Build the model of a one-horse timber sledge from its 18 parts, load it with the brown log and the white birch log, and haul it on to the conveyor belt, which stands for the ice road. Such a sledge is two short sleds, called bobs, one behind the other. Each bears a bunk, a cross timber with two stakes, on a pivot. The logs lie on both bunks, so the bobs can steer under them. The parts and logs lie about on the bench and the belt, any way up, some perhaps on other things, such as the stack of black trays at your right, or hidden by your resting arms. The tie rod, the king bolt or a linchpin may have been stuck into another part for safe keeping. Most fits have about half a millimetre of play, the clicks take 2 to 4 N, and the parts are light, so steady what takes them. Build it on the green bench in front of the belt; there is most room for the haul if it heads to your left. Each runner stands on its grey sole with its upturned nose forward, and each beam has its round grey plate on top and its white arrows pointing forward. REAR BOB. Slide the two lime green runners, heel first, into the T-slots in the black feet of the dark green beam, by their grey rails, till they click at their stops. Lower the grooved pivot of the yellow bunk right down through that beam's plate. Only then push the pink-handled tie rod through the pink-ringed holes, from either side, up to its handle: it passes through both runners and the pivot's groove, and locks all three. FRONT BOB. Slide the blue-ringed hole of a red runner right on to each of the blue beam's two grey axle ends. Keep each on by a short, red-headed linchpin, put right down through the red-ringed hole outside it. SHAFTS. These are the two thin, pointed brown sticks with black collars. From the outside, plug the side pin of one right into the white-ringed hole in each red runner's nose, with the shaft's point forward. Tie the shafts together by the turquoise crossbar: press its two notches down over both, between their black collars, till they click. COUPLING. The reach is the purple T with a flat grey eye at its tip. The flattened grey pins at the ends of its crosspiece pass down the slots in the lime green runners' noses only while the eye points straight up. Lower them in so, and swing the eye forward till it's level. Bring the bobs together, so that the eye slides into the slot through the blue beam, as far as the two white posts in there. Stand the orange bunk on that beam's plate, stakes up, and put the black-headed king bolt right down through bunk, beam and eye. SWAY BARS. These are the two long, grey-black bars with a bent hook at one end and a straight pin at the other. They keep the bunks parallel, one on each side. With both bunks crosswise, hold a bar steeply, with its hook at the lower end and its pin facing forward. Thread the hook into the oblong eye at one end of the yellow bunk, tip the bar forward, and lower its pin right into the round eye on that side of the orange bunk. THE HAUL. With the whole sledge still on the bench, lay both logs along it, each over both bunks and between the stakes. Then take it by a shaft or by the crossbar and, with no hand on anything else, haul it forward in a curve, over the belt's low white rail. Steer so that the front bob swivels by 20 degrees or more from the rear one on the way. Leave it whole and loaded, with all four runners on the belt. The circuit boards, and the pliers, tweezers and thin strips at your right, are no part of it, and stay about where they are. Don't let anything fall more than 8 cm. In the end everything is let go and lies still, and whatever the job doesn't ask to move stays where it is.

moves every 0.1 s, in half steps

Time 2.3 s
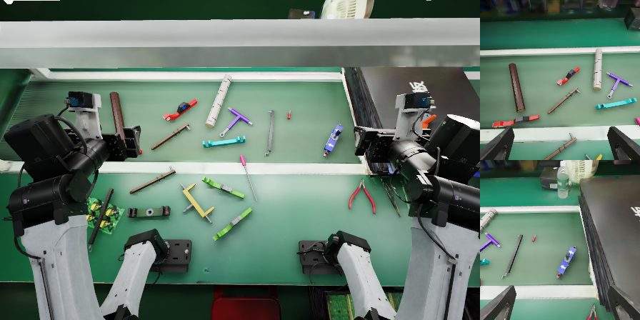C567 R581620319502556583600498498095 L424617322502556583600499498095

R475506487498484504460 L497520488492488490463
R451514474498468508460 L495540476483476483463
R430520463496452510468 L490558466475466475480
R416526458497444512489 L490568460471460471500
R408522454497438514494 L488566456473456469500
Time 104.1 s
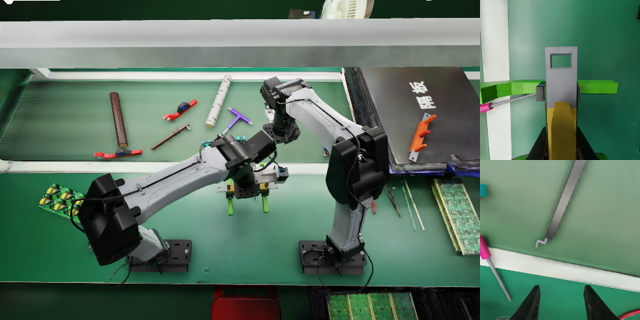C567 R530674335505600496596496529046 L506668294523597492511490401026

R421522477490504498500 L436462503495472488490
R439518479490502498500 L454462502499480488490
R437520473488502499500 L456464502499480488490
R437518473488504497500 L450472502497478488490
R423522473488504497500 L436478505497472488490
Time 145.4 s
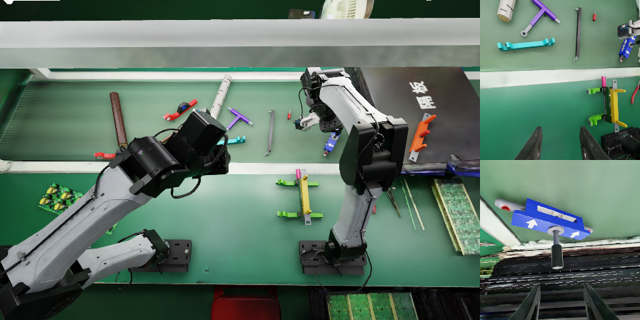C567 R583666352562578504499495600045 L487634308531586540595468495039

R504506494490498492500
R502506496492498496500
R500502496
hold
hold
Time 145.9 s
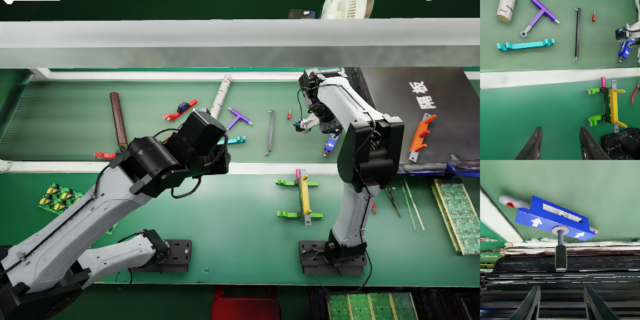C567 R584667351564577501498500600045 L487634308531586540595468495039

hold
hold
hold
R506518506502500500489
R510530510504500500489
R515540511506500500494
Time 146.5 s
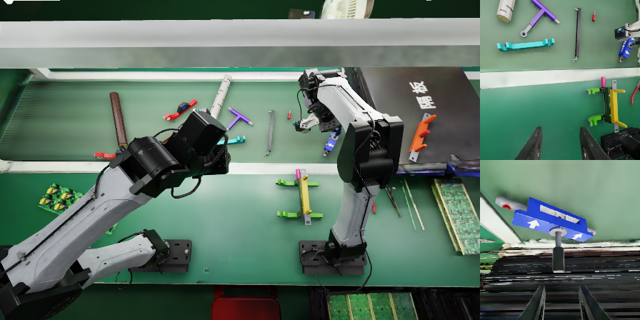C567 R584668352564577503497499600035 L487634308531586540595468495039

R516544505502500500500
R514538501
R516532499500502500500
R518528497
R518528495
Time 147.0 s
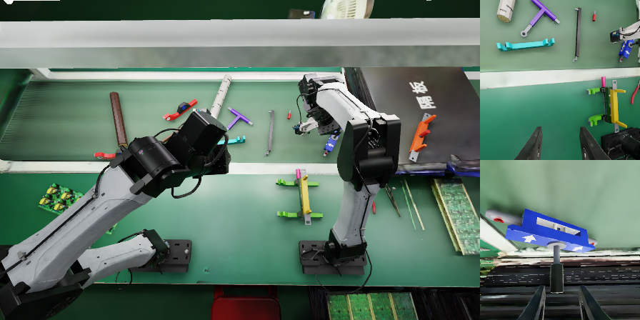C567 R585673352564577503496499600035 L487634308531586540595468495039

R516522495
R514522493498504500500
R514522493
R514520493
R512516493
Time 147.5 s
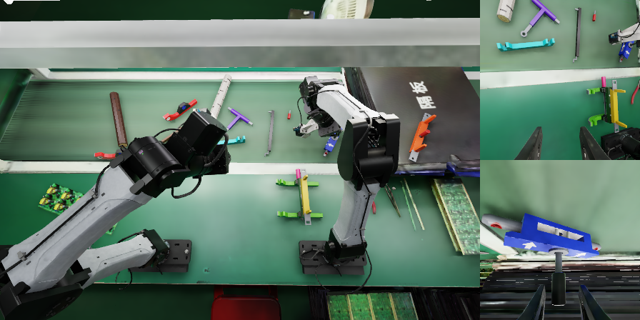C567 R586676352564577502497500600035 L487634308531586540595468495039

R512512493
R510512494
R510512494
R510512494
R508508496
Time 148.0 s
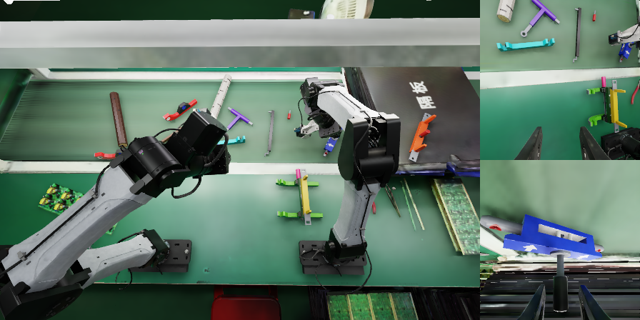C567 R587677351564577501498500600035 L487634308531586540595468495039

R504504498
hold
hold
hold
hold
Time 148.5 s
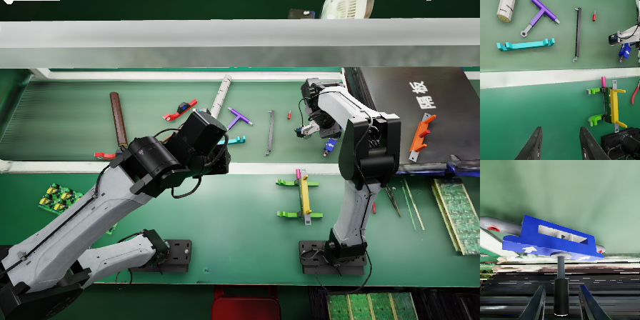C567 R587677351564577501498500600035 L487634308531586540595468495039

R500500500500500500465
R500500500500500500465
R500500500500500500486
R500500500500500500487
R500500500500500500487
R500500500500500500487
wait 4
R500492496498500500490
R502484492496500498490
R502472490
R502458492
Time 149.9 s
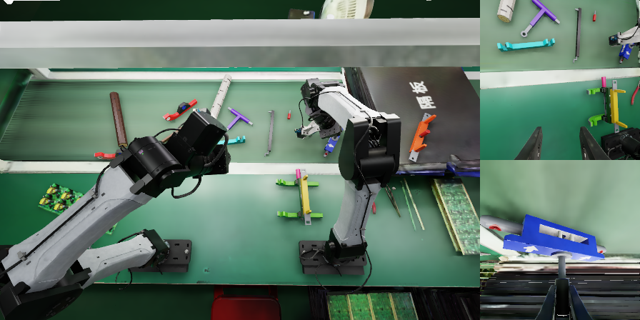C567 R587677350564577500498502600014 L487634308531586540595468495039

R500446496
R500436500
R500432504
R498428506506500500490
R498438506508500500490
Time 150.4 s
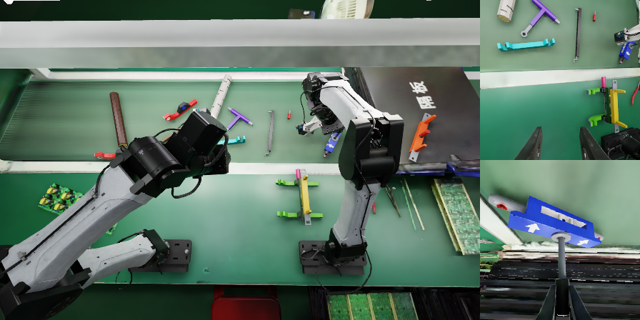C567 R587671351564577499498503600014 L487634308531586540595468495039

R500454502508500500490
R500462500506500500490
R500464500506500500490
R500464500508500500490
R500464502508500500490
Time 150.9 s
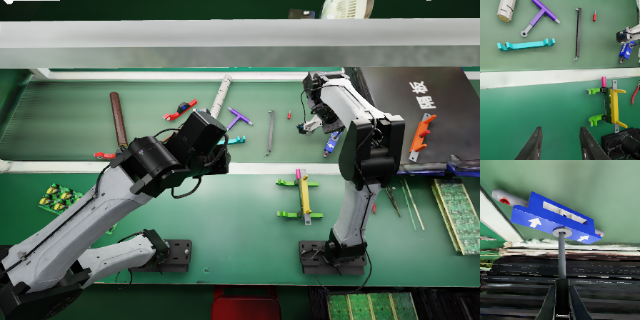C567 R587669350564577499498503600014 L487634308531586540595468495039

R498466504508500500490
R498476504
R500490502
hold
hold
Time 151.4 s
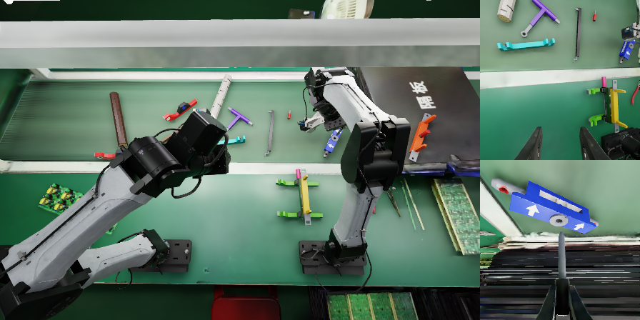C567 R587665351564577501498500600014 L487634308531586540595468495039

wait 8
R494500500509510512490
R486498501519520521490
R478496503527528529490
R476490505534532535490
R472490507536534538490
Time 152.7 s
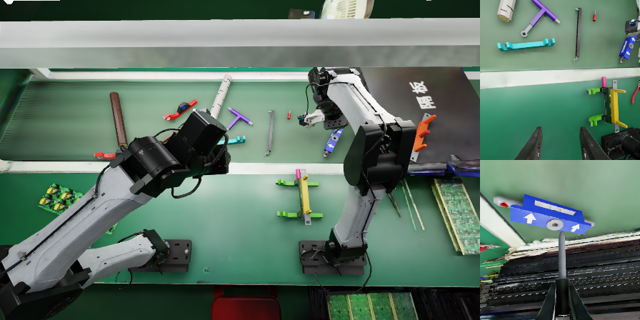C567 R586664350557582503511489599014 L487634308531586540595468495039

R470492509538534540490
R468496509536536540490
R466498512536536542490
R467498516538536542490
R467494516538534542490
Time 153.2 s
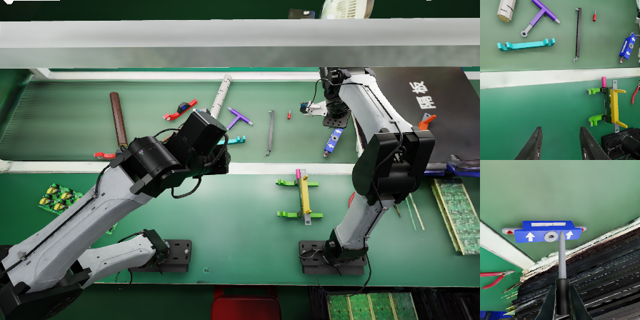C567 R582662350541591510535474590014 L487634308531586540595468495039

R467492521540534540490
R467488527542534540490
R467492531542534540490
R469496531544532542490
R469500533544532542490
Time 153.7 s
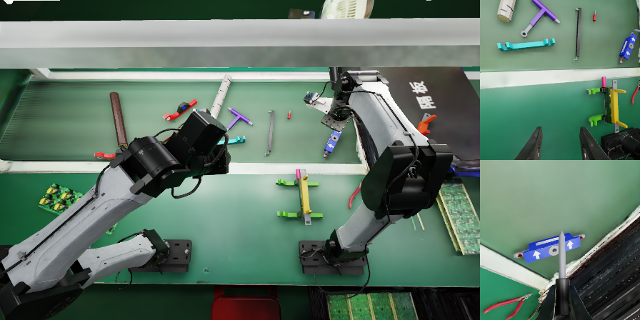C567 R579662349526594522558467574014 L487634308531586540595468495039

R470502535544532540490
R468502543546532540490
R468506545548532540490
R472512545550532542490
R472512547550532542490
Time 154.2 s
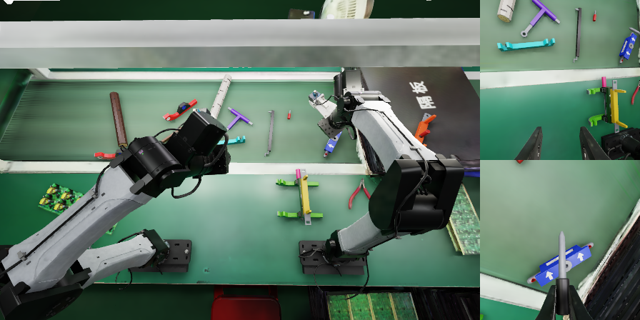C567 R576667349516592535578466553014 L487634308531586540595468495039

R472514549552530542490
R472512553554530542490
R470512553554530540490
R470506555556530540490
R473502557556530540490
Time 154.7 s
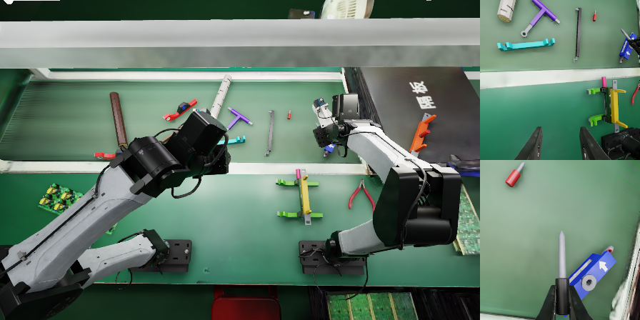C567 R573678348509586550592474529014 L487634308531586540595468495039

R473498557558530541490
R473492559560530541490
R475490559562530541490
R472494551554524536490
R470500543545516530490
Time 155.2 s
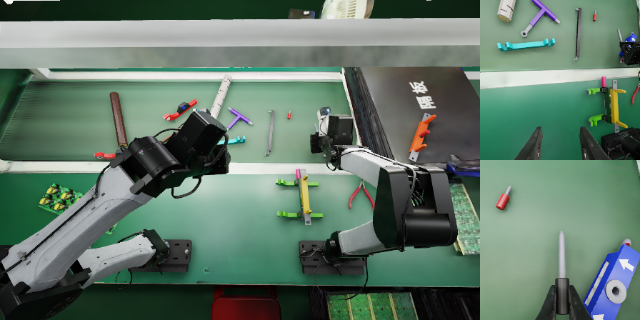C567 R571685349507575566599487505014 L487634308531586540595468495039

R472508535535510522490
R475506529527506519490
R479502529523502515490
R483498527519500511490
R485502525514498507490
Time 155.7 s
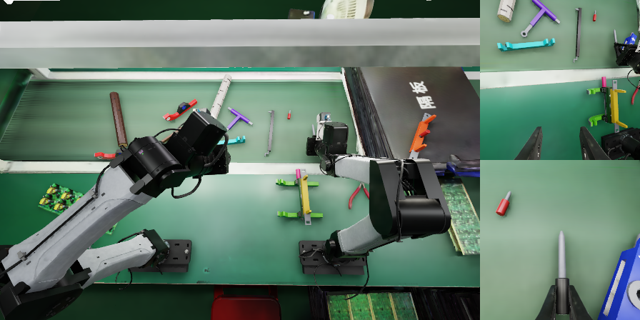C567 R569690350506571571600494498014 L487634308531586540595468495039

R485506519512496505490
R485508517510496506490
R485508515510496506490
R485508515508496506490
R485504517510496506490
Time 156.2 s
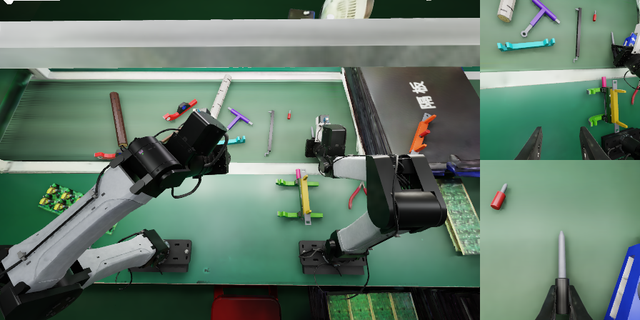C567 R569693349506571570600494498014 L487634308531586540595468495039

R485500517510496506490
R487500515508496506490
R487498515508496504490
R487498515508494504490
R487498513508494504490
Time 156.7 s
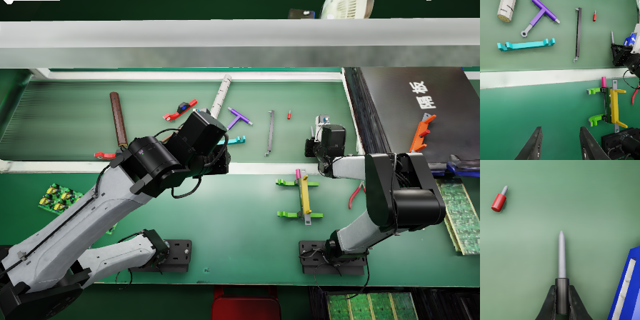C567 R568693350505570571600495498014 L487634308531586540595468495039

R487498513508496504490
R490498508506496504490
R492496506
R496496502
hold
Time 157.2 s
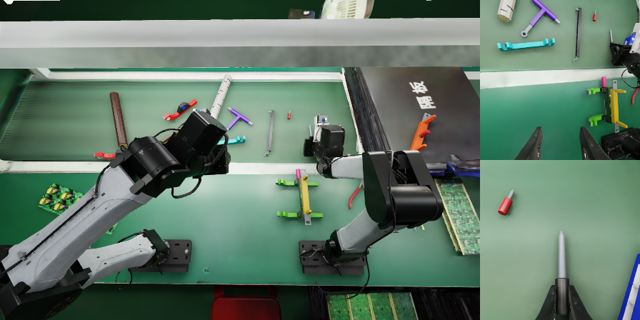C567 R567693351503568573600496499014 L487634308531586540595468495039

hold
R502498502
R502498502
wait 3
R502500502
R502502504
R502504504
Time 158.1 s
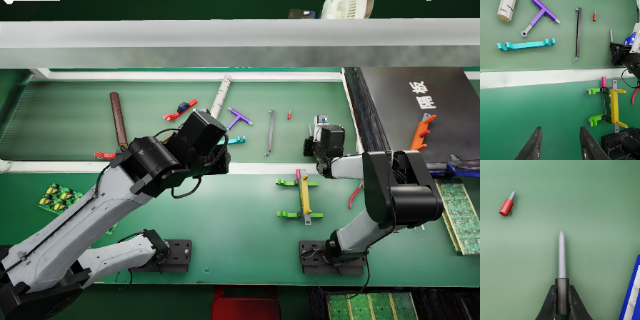C567 R567693351503568573600496500014 L487634308531586540595468495039

R502506502
R500504502
R500504502
R500510494496500498515
R502516490492500498515
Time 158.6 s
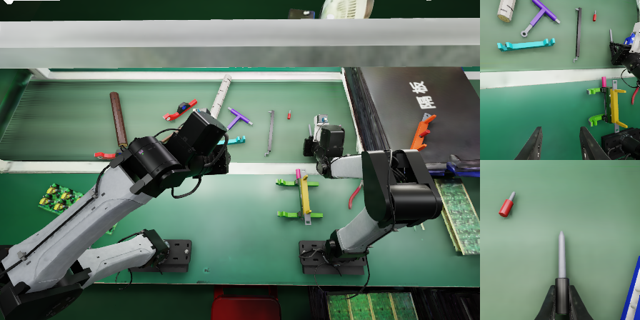C567 R567693352503567574600496500021 L487634308531586540595468495039

R501500478492500498513
R501486468492500500500
R500462466496500500500
R501440474504500500500
R499456484
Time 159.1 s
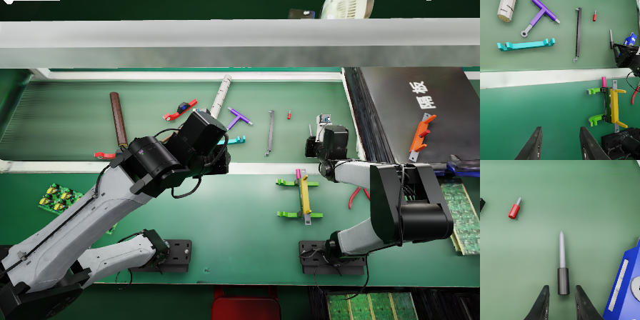C567 R567687349503566575600497499027 L487634308531586540595468495039

R499484486
R499508484492500500500
R499510486492500500500
R499508488492500500500
R500506490494500498500
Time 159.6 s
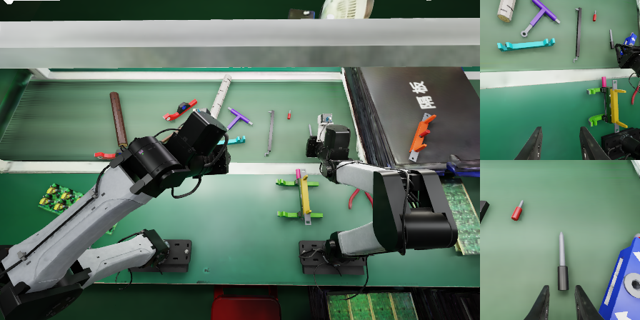C567 R567686348503567574600497499027 L487635308531586540595468495039

R500502492
R500498496
R500494500
R500494502
hold
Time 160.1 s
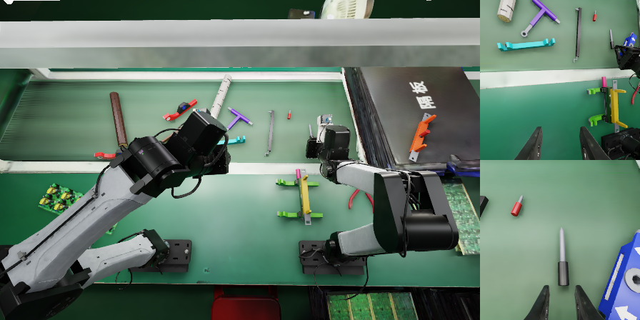C567 R567686347503568573600497500027 L487635308531586540595468495039

hold
hold
hold
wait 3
R510486498494510502531 L481512519506506500507
R522474491488518505531 L462524540512510501507
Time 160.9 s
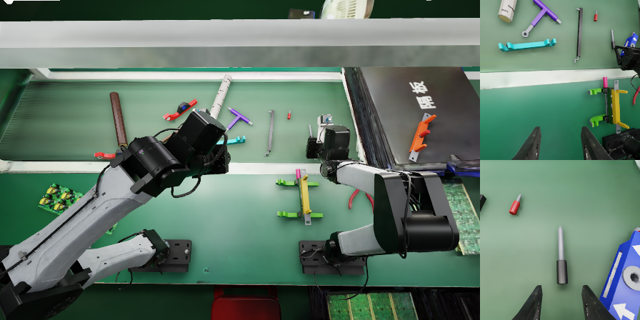C567 R567686346504569572600496498050 L485636309529587540595470496044

R530462489484526505516 L446532554518516499500
R535464486482532505500 L453524558524524497500
R537480478476536505500 L463516562528530495500
R541492470472536505500 L469514563530534495500
R539500470472536507500 L471514565530534495500
